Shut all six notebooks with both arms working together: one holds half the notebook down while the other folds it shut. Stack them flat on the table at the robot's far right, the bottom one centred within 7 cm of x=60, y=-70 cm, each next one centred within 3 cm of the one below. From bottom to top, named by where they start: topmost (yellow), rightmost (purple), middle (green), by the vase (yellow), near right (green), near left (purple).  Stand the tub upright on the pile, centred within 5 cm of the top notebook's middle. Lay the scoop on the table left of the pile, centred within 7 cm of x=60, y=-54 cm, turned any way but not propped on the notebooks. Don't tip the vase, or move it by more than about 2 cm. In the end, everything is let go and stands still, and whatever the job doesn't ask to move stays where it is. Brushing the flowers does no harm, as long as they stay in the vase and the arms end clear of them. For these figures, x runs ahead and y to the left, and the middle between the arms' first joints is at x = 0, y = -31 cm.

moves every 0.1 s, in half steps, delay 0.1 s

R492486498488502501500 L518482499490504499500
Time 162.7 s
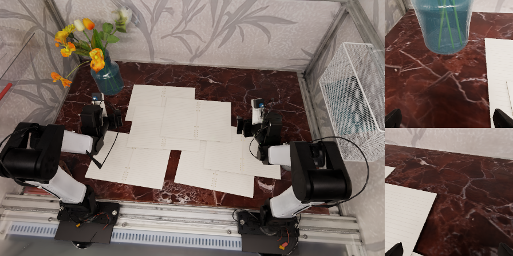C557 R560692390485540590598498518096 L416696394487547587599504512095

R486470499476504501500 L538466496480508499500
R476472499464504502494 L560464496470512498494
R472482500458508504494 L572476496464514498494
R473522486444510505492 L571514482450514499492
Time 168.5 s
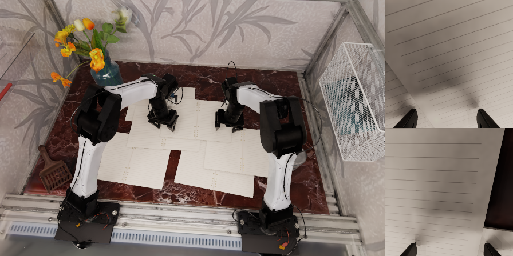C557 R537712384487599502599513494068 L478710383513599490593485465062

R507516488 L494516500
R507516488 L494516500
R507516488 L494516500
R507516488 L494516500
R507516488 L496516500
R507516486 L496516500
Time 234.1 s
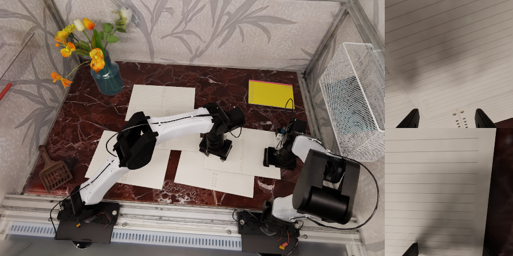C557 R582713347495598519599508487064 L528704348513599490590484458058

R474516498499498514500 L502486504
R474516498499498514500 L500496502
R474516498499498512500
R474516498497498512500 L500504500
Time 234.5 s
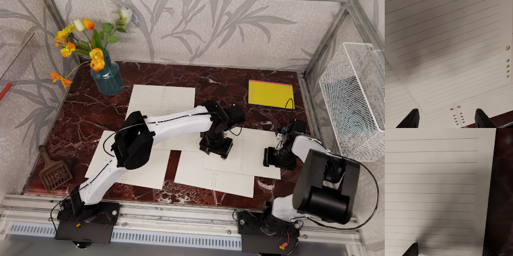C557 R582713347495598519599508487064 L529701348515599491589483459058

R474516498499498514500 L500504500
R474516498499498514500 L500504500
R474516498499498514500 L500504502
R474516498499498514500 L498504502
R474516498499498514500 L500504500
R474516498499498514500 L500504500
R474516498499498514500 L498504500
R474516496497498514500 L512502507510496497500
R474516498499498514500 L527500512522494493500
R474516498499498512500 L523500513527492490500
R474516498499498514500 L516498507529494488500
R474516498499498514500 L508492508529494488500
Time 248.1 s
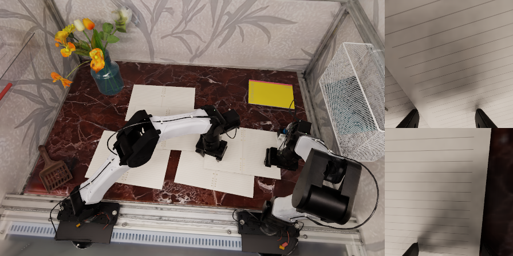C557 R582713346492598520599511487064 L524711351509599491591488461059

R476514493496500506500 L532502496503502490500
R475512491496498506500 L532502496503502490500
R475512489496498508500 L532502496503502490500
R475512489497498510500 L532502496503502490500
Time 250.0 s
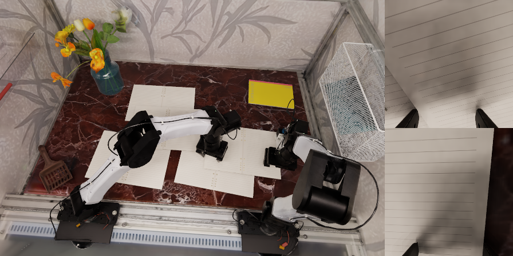C557 R582713347494598520599509486064 L525711351508599492592489461059

R472516498497496510500 L534470496499504486500
R472516496497496512500 L536460494499504486500
R472516498497496512500 L536452494499504486500
R472516496497496512500 L536448494501504484500
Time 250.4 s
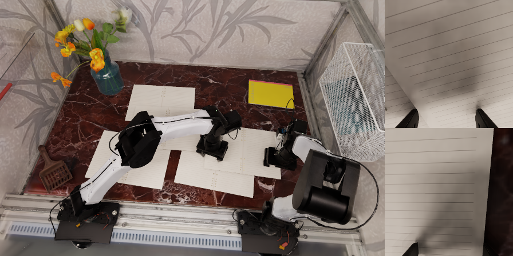C557 R582713347495598520599508486064 L525711351507599492592490462059

R470516496497496512500 L536444494501504484500
R470516496497496514500 L538444494501504484500
R470516496497496514500 L538440494501504484500
R470516496497496514500 L538450492501504482500
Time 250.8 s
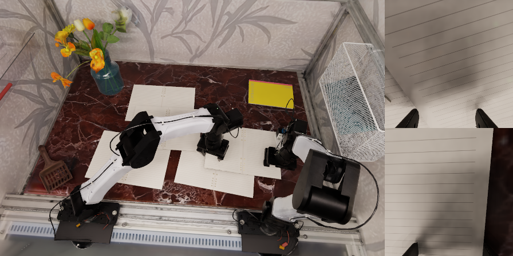C557 R582713347495598520599507486064 L525709351506599491592491462059

R470516496497496514500 L540454492501504482500
R470516496497496514500 L540454492501504482500
R470516496497496514500 L540454492501504482500
R470516496497496514500 L540460492501504482500
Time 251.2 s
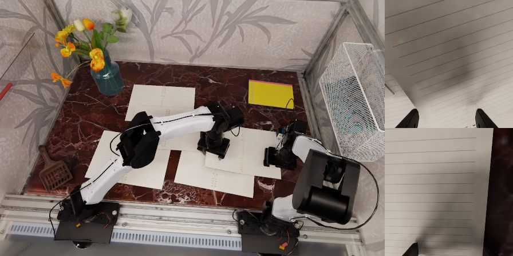C557 R582713347495598520599507486064 L525706351506599491592491462059

R470516496497496514500 L538466492501504482500
R470516496497496514500 L538468494501504482500
R470516496497496514500 L538470494501504482500
R470516496497496514500 L538470494501504482500
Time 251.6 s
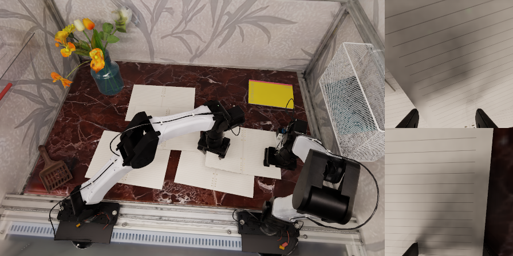C557 R582713347495598520599507486064 L525705351506599491592491462059

R470516496497496514500 L536472494501504482500
R470516496497496514500 L536474494501504482500
R470516496497496514500 L536474494501504482500
R470516496497496514500 L536474494501504482500
R470516496497496514500 L536474494501502482500
R470516496497496514500 L536474494501502482500
R470516496497496514500 L536474494501504482500
R470516496497496514500 L536474494501504482500
R470516496497496514500 L536474494501504482500
R470516496497496514500 L536474494501504482500
R500500500500500500500 L500500500500500500500
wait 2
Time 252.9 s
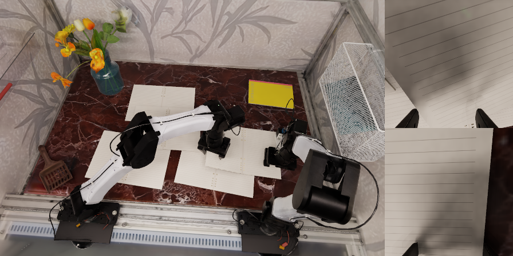C557 R582713347496598520599507486064 L525705351506599491592491462059

hold
L502494500
L502492500
L502494500
R490506499498498504500 L512484503506500492500
R482510497498496508500 L522474505513500485500
R474512496497496512500 L533466508519500479500
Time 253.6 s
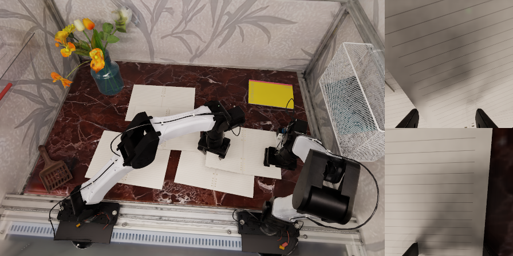C557 R582713347496598520599507485064 L525706350505599491592492462059

R468516494497494514500 L545452509522500473500
R468516494497494514500 L545444509526498468500
R468516494497494514500 L545444509530498466500
R468516494497494514500 L543450510532498464500
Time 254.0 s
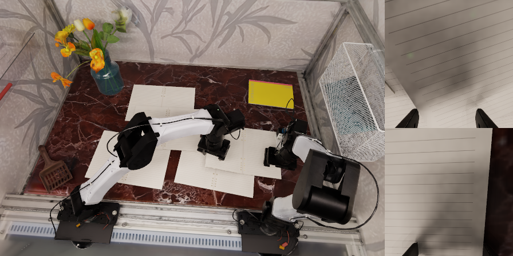C557 R582713347496598520599507485064 L525706350507600499592493461059

R468516494497494514500 L543454510532498466500
R468516494497494514500 L543458510530498466500
R468516494497494514500 L541458510530496468500
R468516494497494514500 L541458508530496466500
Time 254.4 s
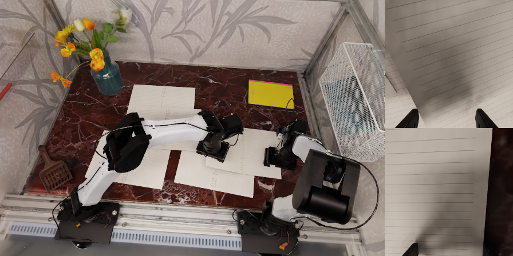C557 R582713347496598520599507485064 L526705350513598511592492461059

R468516494497494514500 L541456508532496466500
R468516494497494514500 L541454508530496466500
R468516494497494514500 L541452508530498466500
R468516494497494514500 L540452506530498466500
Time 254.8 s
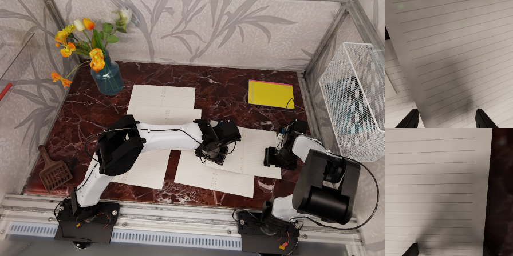C557 R582713347496598520599507485064 L526705350518595524592492461059

R468516494497494514500 L540452506530498466500
R468516494497494514500 L540452506530498466500
R468516494497494514500 L538452506530498466500
R468516494497494514500 L542454498518490471500
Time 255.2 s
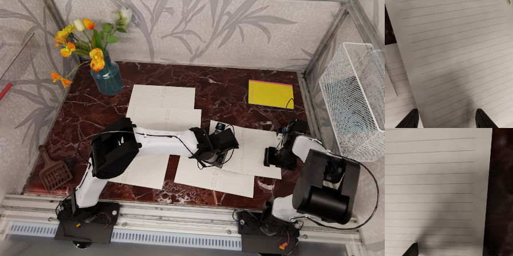C557 R582713347496598520599507485064 L526705350523590536592492461059

R468516494497494514500 L546454491506484474500
R468516494497494514500 L546454495501476476500
R468516494497494514500 L546456497499470478500
R468516494497494514500 L546464499497466480500
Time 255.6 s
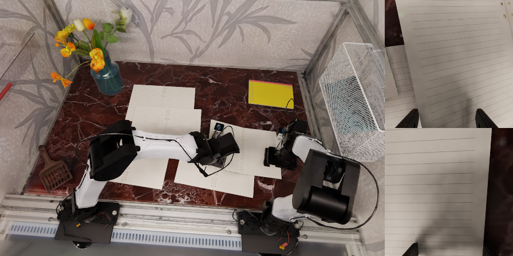C557 R582713347496598520599507486064 L526703350523587543594491468059

R468516494497494514500 L542478500497466482500
R468516494497494514500 L540486500497464482500
R468516494497494514500 L540486502497464482500
R468516494497494514500 L542484498497474482500
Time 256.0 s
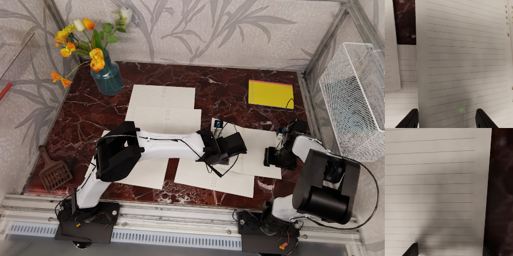C557 R582713347496598520599507486064 L528700351515587547599491485060

R468516494497494514500 L542480494497484482500
R468516494497494514500 L547470489497492478500
R468516494497494514500 L553462487497496476500
R468516494497494514500 L559458485495498476500
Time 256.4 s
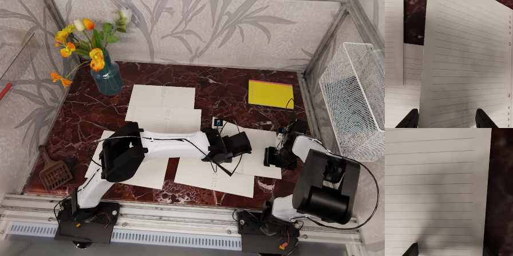C557 R583713347496598520599507486064 L528698352511587548599491493060

R468516494497494514500 L561456482494498474500
R470516494497494514500 L563458482494498474500
R472514494497494514500 L557468483493498476500
R472514494497494514500 L550478491494500474500
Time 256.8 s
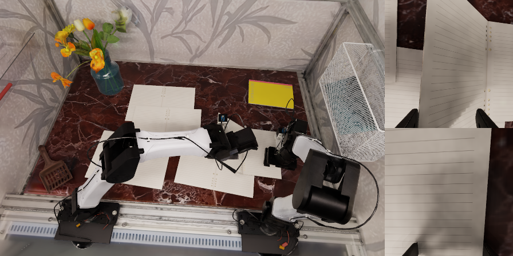C557 R583713347496598520599507486064 L535689351518586548598483493060

R472514494497494514500 L528492502497502480500
R472514494497494514500 L489498525502498492500
R471514492497496514500 L470500534504496500500
R474514494497496514500 L460492536504496496494
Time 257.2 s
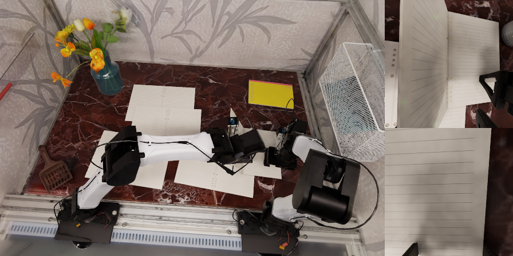C557 R583713347496598520599507486064 L546687346536583543593466489060

R475514491497494514500 L456482537504498492494
R475512491497494514500 L454476537503500486492
R477512491497494514500 L458472537505502484495
R479512491497494514500 L458478537505498482487
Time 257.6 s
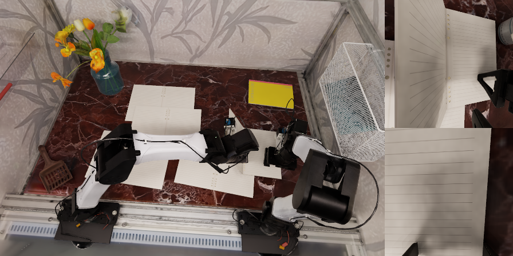C557 R583713347496598520599507486064 L545688346544580541590458487051

R483510491497494514500 L458486535503496482490
R485508491497496514500 L456490535503494482495
R484508493497496514500 L458490535503492488500
R484510493497496512500 L464486534504492494500
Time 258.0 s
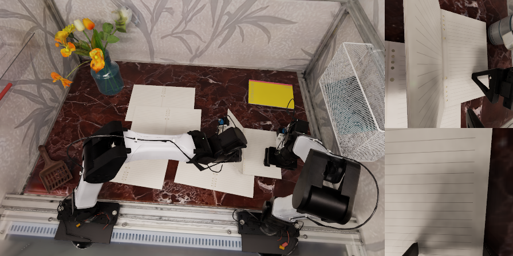C557 R583713347494598520599509486064 L543688347554575538584447486040

R484510493497496510500 L468484532504492500500
R484510493497496510500 L464486532504490504500
R484510493497496510500 L458490531504490508500
R486510493497496510500 L454494533505490510500
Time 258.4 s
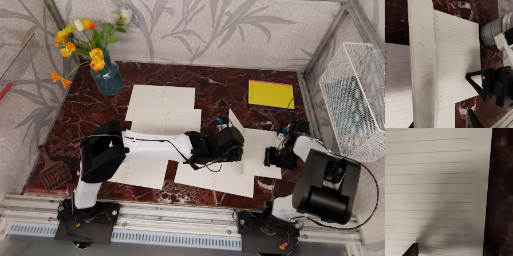C557 R583713347494598520599509486064 L544687347558572538580442485040

R486510493497496510500 L460496528505490510500
R486510493497496510500 L469502518505492510500
R484510493497496510500 L480508507503496510500
R484510495497496510500 L486512501500498508500
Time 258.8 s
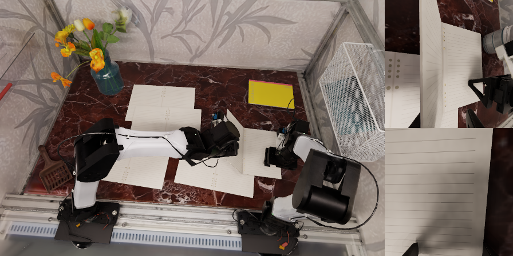C557 R583713347494598520599509486064 L540685351556572541582444488040

R484510493497496510500 L492508500
R486510493497496510500 L498504500
R486510493497496510500
R486510493497496510500
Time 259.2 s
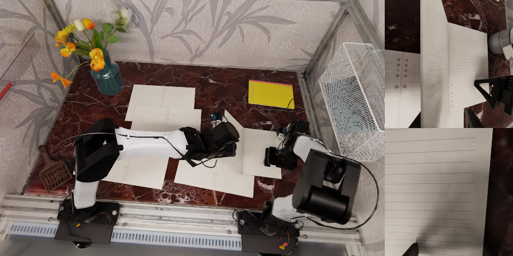C557 R583713347494598520599509487064 L538686351553574542583446488040

R484510495497496510500
R492502498497494510500 L498496504500498498489
R500496502497492510500 L494494508500496496489
R500488502496492508512 L494494508500496496476
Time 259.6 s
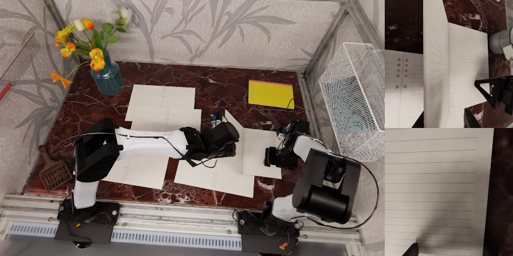C557 R583713347493598520599510487064 L538686351553574542584446488033

R502482502496494502512 L496492506500496494482
R504484500498494500507 L502490506500496494478
R506486504 L504488504502498494487
R506488506 L506488504500498494500
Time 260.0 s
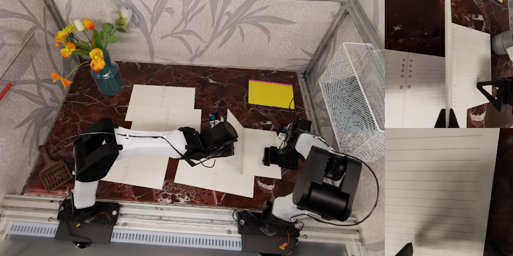C557 R582712346489598517599513489076 L537687351553574542584446489002

R506488508 L500494502
R506488508 L500494502
R506488508 L500494502
R504490508 L492492506
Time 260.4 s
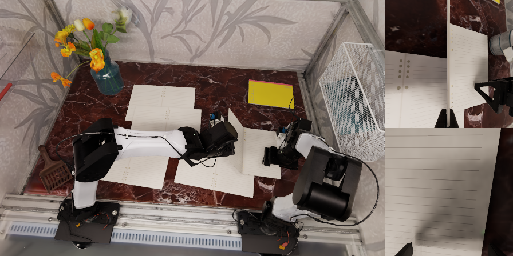C557 R582712347489598517599513490076 L538686351554573542583445489002

R500496504 L484488509496498498498
R482498503502500504500 L461482514492498498498
R468498504500500508500 L449476517488500499498
R468498504500502508500 L460478508488502499498
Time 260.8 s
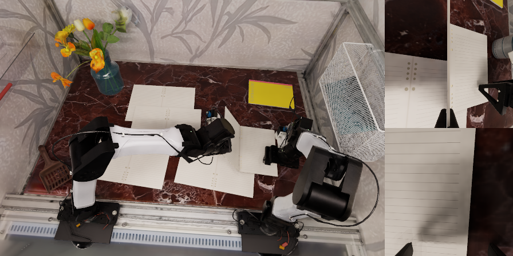C557 R582711347489598518599513491076 L533685354552574542584446492002

R462496502501502510495 L468480504488506497498
R464496502503504512495 L476490497488508499498
R464494502503504514500 L474496496488508501498
R466496500503504512500 L476496495490508501498
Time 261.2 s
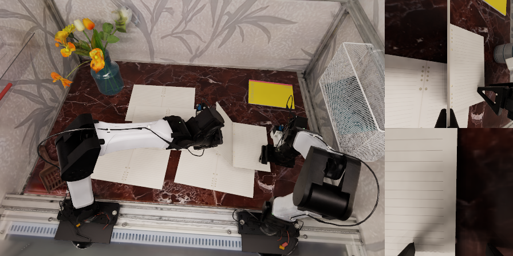C557 R578710348485597518598517492072 L527682357552576540583445496002

R470496500503504512500 L482494495492508498498
R476496497502504508500 L490496493492508498498
R476496497501504512495 L499498490494508498498
R474496498501502518495 L505500488496508498498
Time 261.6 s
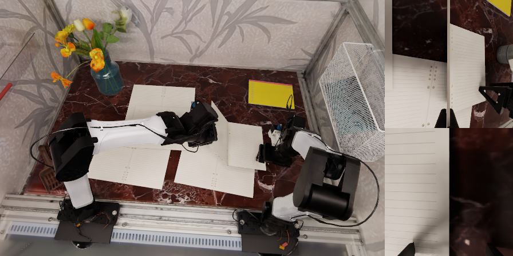C557 R575710349481596519597521491071 L523681358551577537584446498002

R472496496501502522500 L507498488498508498498
R480496497502502526495 L507498490498508498498
R490496497502502530500 L507498490498508498498
R494498496501500524500 L507498490498506498498
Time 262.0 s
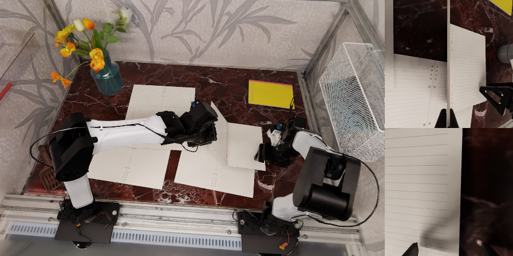C557 R572709349472594520595530490064 L522681358551578537584446498002

R492496498503498516500 L506498492
R488496501502496508500 L506498496
R488496501502496506500 L504498498
R492498500 L504498498
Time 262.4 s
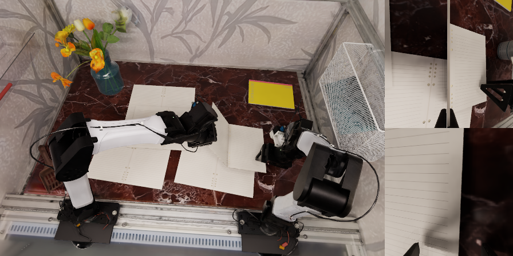C557 R572709348466592521592537489063 L523681357552578535584446497002

R492498500
R494498500
hold
hold
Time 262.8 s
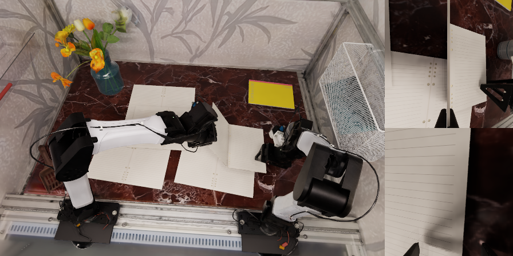C557 R572709348464591521592539490062 L523681357552578535584445497002

hold
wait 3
R488502501
R478504501
R474506502
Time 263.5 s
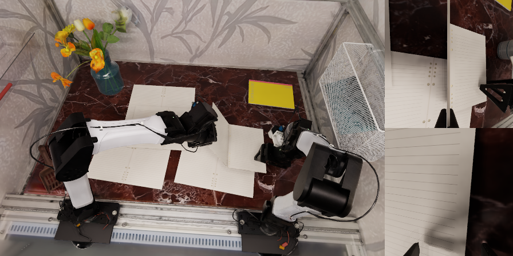C557 R570709348463591520592539492062 L523681357552578535584445497002

R476506501
R480502501500508498500
R482496501500508498500
R482478499500506500500 L502502498504500498498
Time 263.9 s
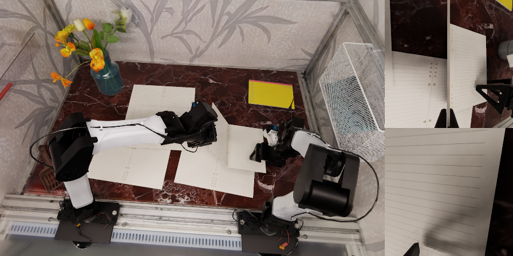C557 R566709349463591519592539493062 L522681357551578535584446497002

R482462499500506502500 L504506494508500496498
R480444499500504508500 L506510492514500493498
R478432499501504512500 L509510489517500491498
R480448497501504512500 L512504491516500493498
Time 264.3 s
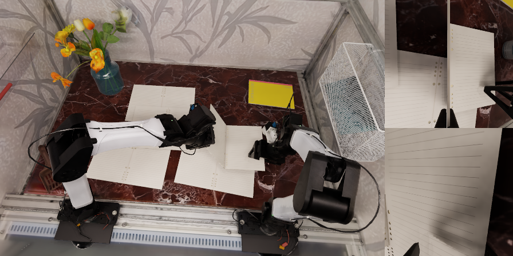C557 R564703350464591521592538492062 L521684356551578537585447496002

R476454495499504518500 L512502493514502493498
R476458495499504520500 L510500495512502495498
R474456496499504522500 L510500495510502493498
R476456497501504522500 L512498495510500493498
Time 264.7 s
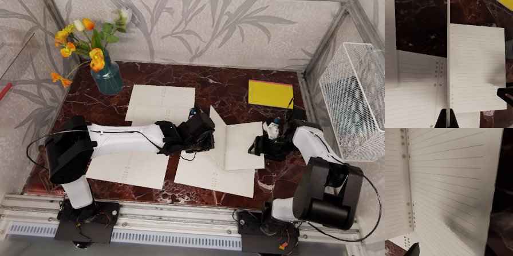C557 R562697350459589521590543492062 L521686355552576540584446493002

R480466497501504518500 L512496497508500494498
R482470497501504520494 L510494497506500496498
R486474499501504522494 L508494500506500496498
R488472501503504524500 L506494502504500496498
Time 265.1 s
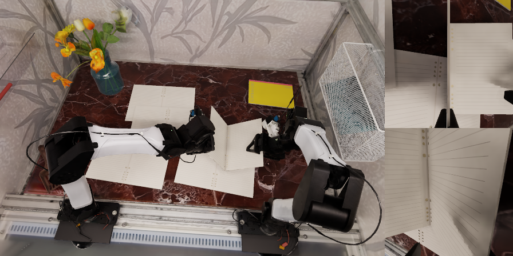C557 R559693350452585521586551492058 L522686354553574541584446491002

R488474503503502522500 L506494502
R486476501503500522500 L504496502
R488480501503500518500
R492488500501500514482
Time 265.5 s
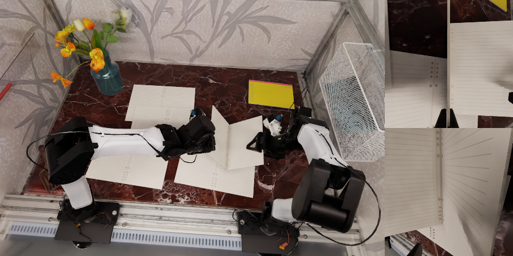C557 R558689350444580522581558492057 L523685354554573542582444490002

R496494500500500508482 L496502502
R498498502500502506490 L496500502
L496500502
hold
